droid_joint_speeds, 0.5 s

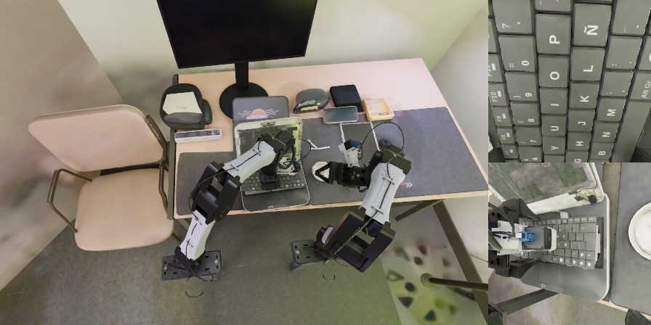R joints -42 73 58 -80 -45 -36, 212 -260 178, 43 56 -70, 2 -79 -61, 92. L joints -48 123 98 -64 0 42, 279 -76 53, 2 0 -100, -100 -1 -2, 90. Camera -113 38 968, 46 -3 -89, -11 -99 -2

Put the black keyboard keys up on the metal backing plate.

[0.00, 0.00, 0.00, 0.00, 0.00, 0.00, 0.00, 0.00, 0.00, 0.00, 0.01, 0.00, 0.00, 0.15]
